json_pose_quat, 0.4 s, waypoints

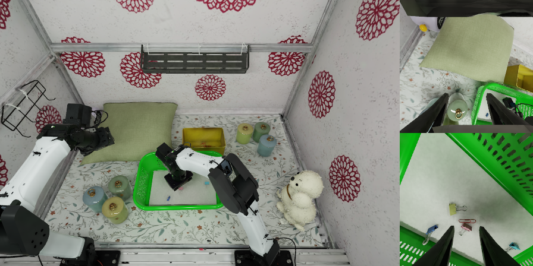R 290 9 37, 9 7 -99, 62 -78 1, 43. L 362 292 234, 55 -2 -84, 33 -91 24, 70. Camera -143 -77 861, 67 0 -75, 0 -100 1
{"right": {"position": [0.290, 0.009, 0.037], "rotation": [0.015, -0.943, -0.328, -0.056], "gripper": 0.043}, "left": {"position": [0.362, 0.292, 0.234], "rotation": [0.068, 0.938, 0.197, 0.277], "gripper": 0.070}}

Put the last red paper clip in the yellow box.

{"right": {"position": [0.291, 0.008, 0.021], "rotation": [0.014, -0.942, -0.332, -0.041]}, "left": {"position": [0.362, 0.292, 0.233], "rotation": [0.069, 0.938, 0.197, 0.276]}}
